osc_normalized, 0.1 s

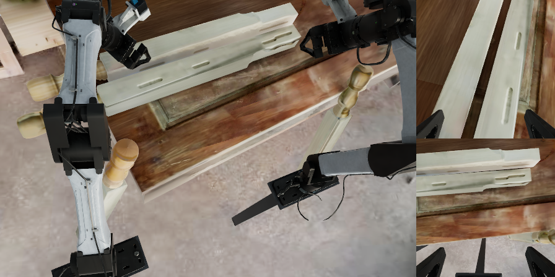R 272 -336 311, 48 2 -88, 0 -100 -2, 95. L 478 53 159, 12 -62 -78, -92 -36 14, 94. Camera -47 214 896, 28 -30 -91, -39 -90 18

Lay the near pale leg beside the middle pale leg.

[0.000, 0.000, 0.000, 0.000, 0.000, 0.000, -1.00, -0.042, 0.147, 0.017, -0.006, 0.086, 0.110, -1.00]
